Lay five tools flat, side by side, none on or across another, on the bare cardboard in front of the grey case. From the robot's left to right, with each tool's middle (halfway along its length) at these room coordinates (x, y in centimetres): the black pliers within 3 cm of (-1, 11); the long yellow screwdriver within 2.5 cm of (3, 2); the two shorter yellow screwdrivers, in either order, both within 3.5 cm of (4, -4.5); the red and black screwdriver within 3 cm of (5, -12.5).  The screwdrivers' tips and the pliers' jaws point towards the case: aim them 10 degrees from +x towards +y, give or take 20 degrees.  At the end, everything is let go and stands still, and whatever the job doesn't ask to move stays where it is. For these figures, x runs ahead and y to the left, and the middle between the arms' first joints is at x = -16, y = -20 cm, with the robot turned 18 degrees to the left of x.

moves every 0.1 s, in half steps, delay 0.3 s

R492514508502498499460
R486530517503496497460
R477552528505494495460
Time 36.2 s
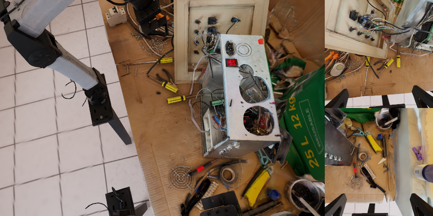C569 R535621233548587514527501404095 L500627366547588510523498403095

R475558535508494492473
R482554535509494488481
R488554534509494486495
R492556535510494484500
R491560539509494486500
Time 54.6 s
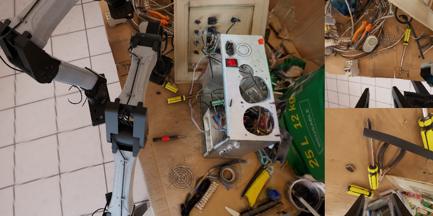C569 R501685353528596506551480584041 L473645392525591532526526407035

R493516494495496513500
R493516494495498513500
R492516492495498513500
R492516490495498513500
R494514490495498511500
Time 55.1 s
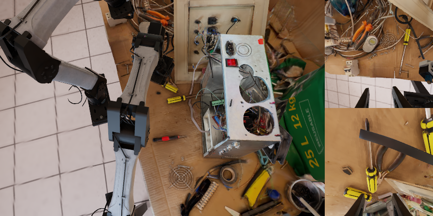C569 R501687354528596506550481585041 L473645392525591532526526407035

R496512493496498507500
R495510495
R497506497
R497504497
R499504498
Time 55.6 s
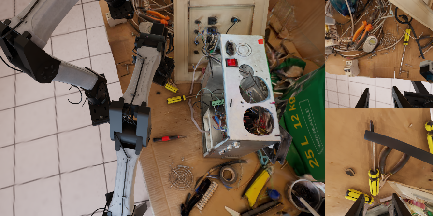C569 R501688353522597505550485585041 L473645392525591532526526407035

R499502498
hold
hold
hold
R505502495
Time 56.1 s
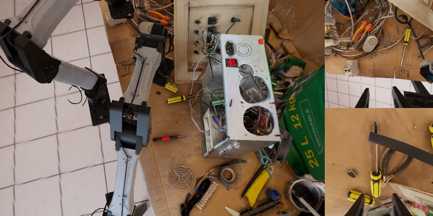C569 R501689353522598504550486586041 L473645392525591532526526407035

R510506492
R514516495
R518508504507502497500
R520502513511502496500
R519496517513502497500
R515490516513502497500
R513486515513500497500
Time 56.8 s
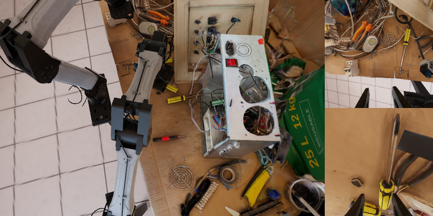C569 R501696350521598499550491586041 L473645392525591532526526407035

R513486515511500496500
R515490516511500496500
R515496516509502496500
R513498513509502498500
R513498513509502498500
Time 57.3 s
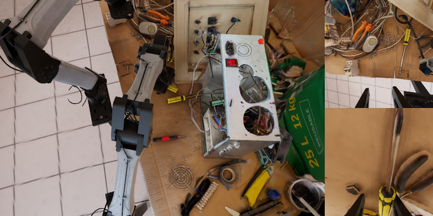C569 R502699350521598500550490586041 L473645392525591532526526407035

R513498513509502498500
R515498514509502498500
R515498514509502498500
R513498513509502498500
R513498513509502498500
R513498513509502498500
R513498513509502498500
R513498513509502498460
R515498514509502498460
R513496513509502498479
R512496509504502499482
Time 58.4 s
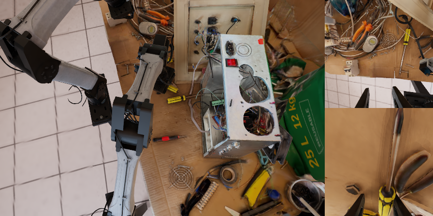C569 R502699350521598501549489586031 L473645392525591532526526407035

R512496509504502499482
R512496509505502497482
R510496509505502497490
R510496509
R510496509
R510496509
R510496509
R510496509
R510496509
R510496509
R510480509
R510462509
R509448506
R501438504
R474440490500512508490
R450444478498526516490
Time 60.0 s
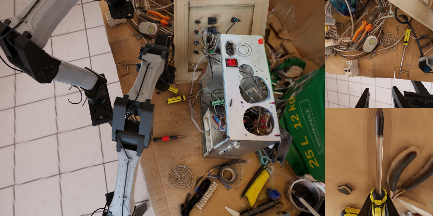C569 R504696352522597505551484585019 L473645392525591532526526407035

R435450462496538524490
R427446454498546528490
R430446447499550529490
R435442437501552529490
R448448432501552529490
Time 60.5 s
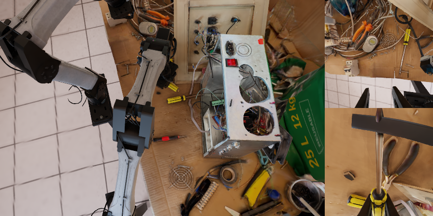C569 R503692351517598502561487578019 L473645392525591532526526407035

R464458434502554527490
R477464460506586520490
R486468482507618512490
R488466499509644506490
R483466502507656504490
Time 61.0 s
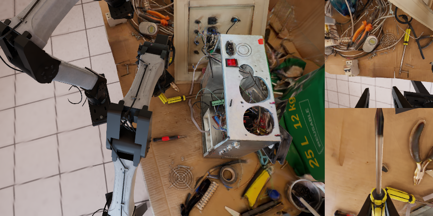C569 R496689337500600496586502551019 L473645392524591532526526407035

R482466500505664503490
R484462498503666503490
R484462498504668501490
R484462498504670501490
R491466477498638508490
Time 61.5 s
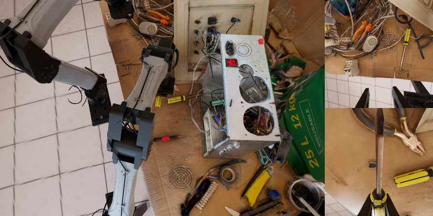C569 R497689337498600498596501474019 L473645392524591532526526407035

R495468458497608514490
R502476441493582519490
R506478438495570519490
R503490451498552516490
R496498466499538512490
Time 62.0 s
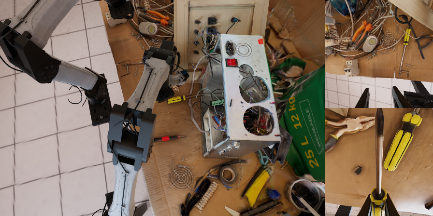C569 R496690332493600498544501410019 L473645392524591532526526407035

R490500481500526508490
R488496489503518507490
R491492496503512505490
R492490498503508503490
R494486501504504499490
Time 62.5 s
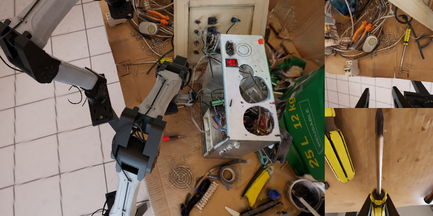C569 R499695322484599496516498401019 L473645392524591532526526407035

R492490498
R491492496
R492492498
R492486498
R492486498
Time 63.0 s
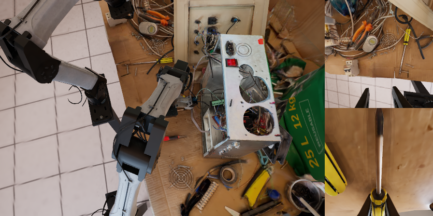C569 R498699321482598497513500401019 L473645392524591532526526407035

R492486498
R492486498
R492486498
R492486498
R492486498
R494486499
R497486497
R497486497
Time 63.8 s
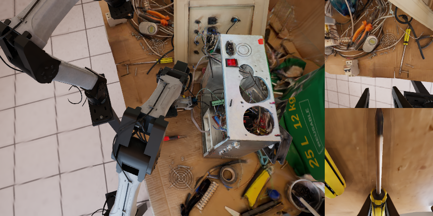C569 R498699321483598498512500401019 L473645392524591532526526407035

R497490497
R497494497
R497498497
hold
hold
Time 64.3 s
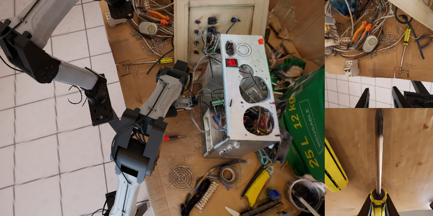C569 R498697321483599499511501401019 L473645392524591532526526407035

hold
hold
hold
hold
hold
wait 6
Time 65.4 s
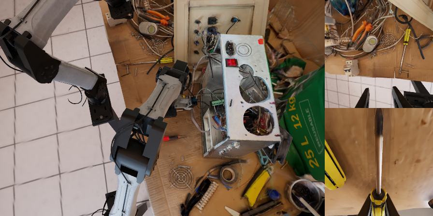C569 R498697321483598498512500401019 L473645392524591532526526407035

hold
R500502500500500500515
R500502500500500500515
R500502500500500500513
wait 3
R500470500
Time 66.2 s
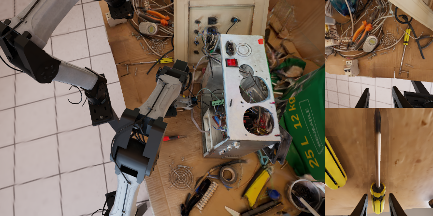C569 R498697321483598498512500401032 L473645392524591532526526407035

R500438500
R501416502502500492500
R501406502502498482500
R502428509503496470516
R508454516503494462516
R518482527502496455509
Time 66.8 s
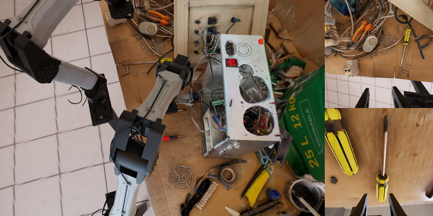C569 R498688323485599501512503401032 L473645392524591532526526407035

R530494538503496451500
R538500548507498450500
R542508549509498453500
R538520538505500460500
R537532525501502469500
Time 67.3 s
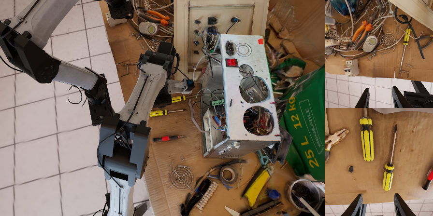C569 R497681329508600504519502402047 L473645392524591532526526407035

R533538516499504477500
R527540508498504483500
R521542505497502487500
R518546500496502489500
R516548500494502490500
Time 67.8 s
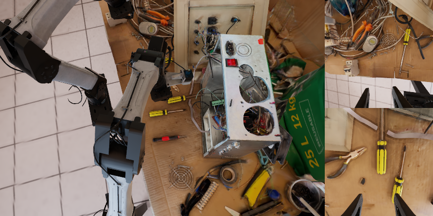C569 R501682334524597508521503402047 L473645392524591532526526407035

R515546499494502492500
R513538499494502492500
R511532496495500495500
R512528494495500495500
R510528494495500495500
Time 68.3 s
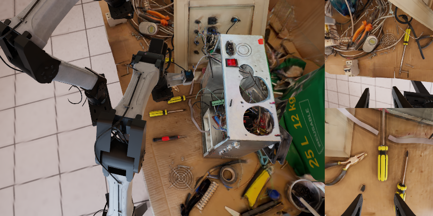C569 R502685335527596509521503402047 L473645392524591532526526407035

R510526492493502494500
R508524494495502495500
R505518495
R503510497
hold
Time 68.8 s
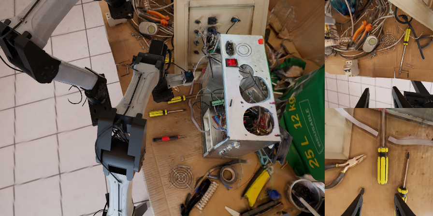C569 R503687335529596507520502402047 L473645392524591532526526407035

hold
hold
hold
R507514497
R513526497
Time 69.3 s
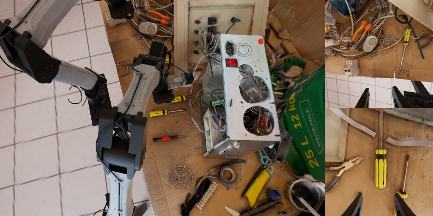C569 R503688334530595507520501402047 L473645392524591532526526407035

R513528497
R513528499
R514524501
R515524499
R517524498
R515520497
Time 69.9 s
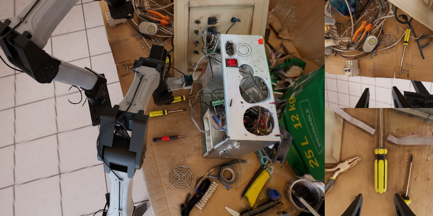C569 R503693334530595507520500402047 L473645392524591532526526407035

R515518499
R513518499
R511518498
R511516496
R509510496
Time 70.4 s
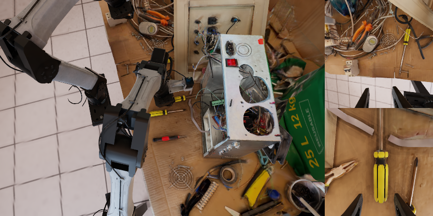C569 R504697335530595507520501402047 L473645392524591532526526407035

R509504496
R509502496
R509502496
R509502496
R507502496
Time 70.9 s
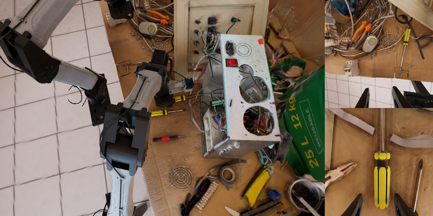C569 R505698335530595507520501402047 L473645392524591532526526407035

R503502497
hold
hold
hold
hold
R498500501500500502460
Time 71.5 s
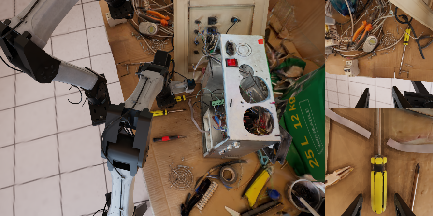C569 R506698334530595507520500402047 L473645392524591532526526407035

R498500501500500502460
R498500501500500502471
R500500502500500502482
R499500504500500500482
R499500504500500500482
R499500504
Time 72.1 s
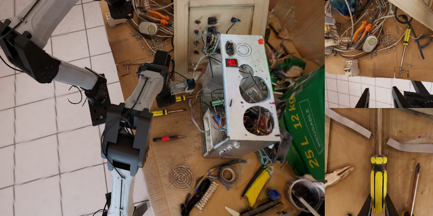C569 R506699334530595507520500402019 L473645392524591532526526407035

R499500504
hold
hold
hold
R492476500
R484454498
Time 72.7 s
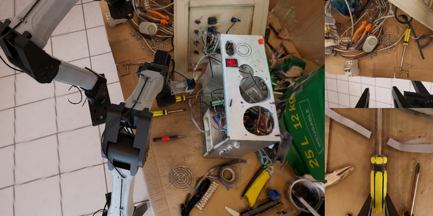C569 R506698334530595506520500402019 L473645392524591532526526407035

R478438497
R473428494
R463426475504502499490
R459420457507504497490
R457424437507508497490
R457438422505510497490
R463456430505510497490
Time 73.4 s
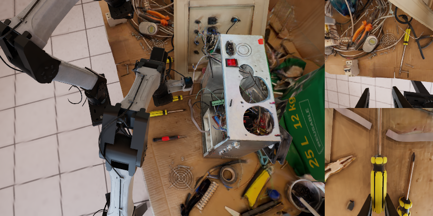C569 R501693332528596504521498402019 L473645392524591532526526407035

R463474428505510497490
R465484432505510495490
R469484439508510494490
R477494460510508494490
R487504476512508493490
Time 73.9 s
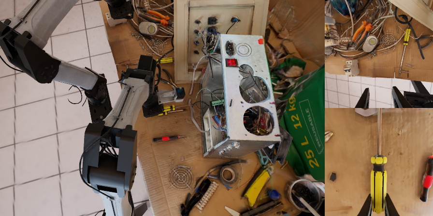C569 R493689317527596502516497401019 L473645392524591532526526407035

R495510485510506492490
R496508489510504492490
R499498496510504492490
R500496498510502492490
R504494501510502492490
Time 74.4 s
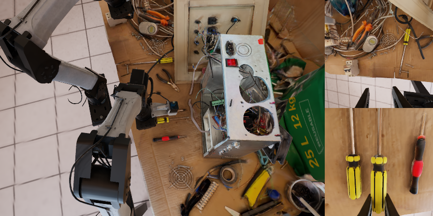C569 R489694310527596500513497401019 L473645392524591532526526407035

R504496499508502494490
R504498499506502493490
R503500497506502493490
R504504493504502493490
R504502491501500494490
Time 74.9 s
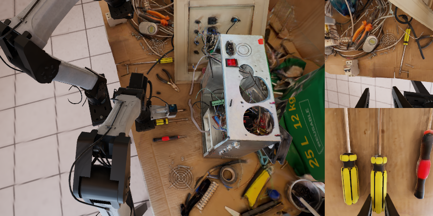C569 R488697310527596503513499401019 L473645392524591532526526407035

R504496493501500494490
R503494495501500494490
R504494493501500494490
R504494491499500494490
R504494491499500494490
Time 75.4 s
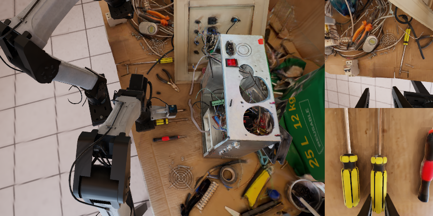C569 R488698311527596504512501401019 L473645392524591532526526407035

R504492493499500494490
R503492495
R502490499
R502490499
R501490502
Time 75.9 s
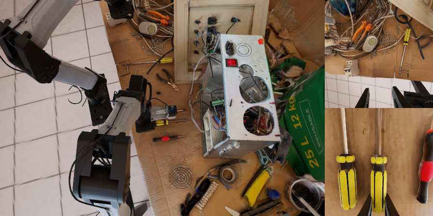C569 R489698310529596504513500401019 L473645392524591532526526407035

R500490502
R500496500
hold
hold
hold
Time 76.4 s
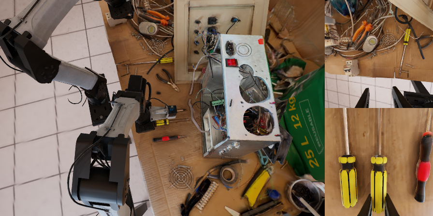C569 R489697310530595505512501401019 L473645392524591532526526407035

R498500500500500500515
R498500500500500500515
R498500500500500500513
hold
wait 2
R500472498
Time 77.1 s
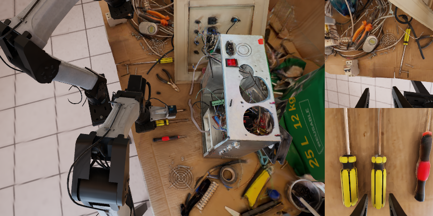C569 R489697310530595505512501401032 L473645392524591532526526407035

R500442498
R500436502
R502436509499492504500
R503450503496484507500
R506462493491472512516 L509516488501510506500
R509464490490462518516 L518532477499522514500
